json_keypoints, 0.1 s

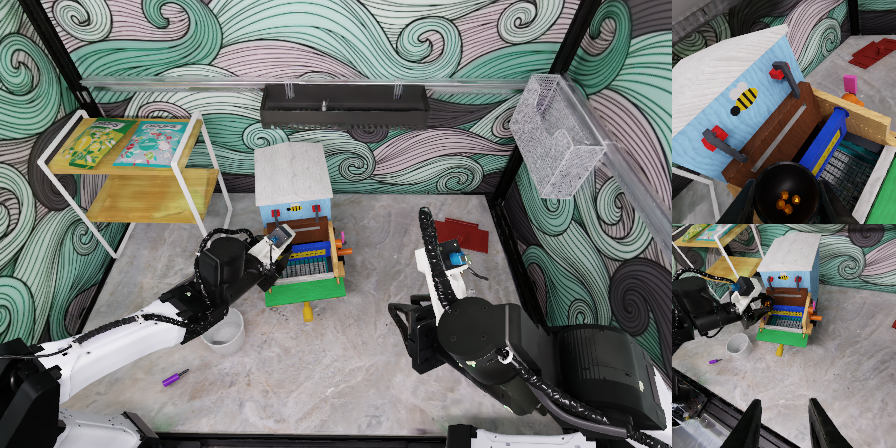R 130 -159 413, 72 47 -51, 44 -88 -20, 34. L 366 59 231, 82 -46 -33, -57 -70 -43, 44. Camera -124 -68 885, 65 1 -76, 1 -100 0
{"right": {"points": [44.2, -215.8, 474.4, 118.4, -135.7, 417.9, 141.8, -182.7, 407.4]}, "left": {"points": [267.4, 113.9, 271.4, 348.0, 36.1, 217.8, 384.3, 81.1, 245.1]}}

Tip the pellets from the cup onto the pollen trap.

{"right": {"points": [44.1, -215.8, 474.3, 118.3, -135.5, 418.0, 141.9, -182.9, 407.3]}, "left": {"points": [270.7, 102.4, 265.7, 361.9, 56.6, 201.9, 373.6, 68.2, 213.3]}}
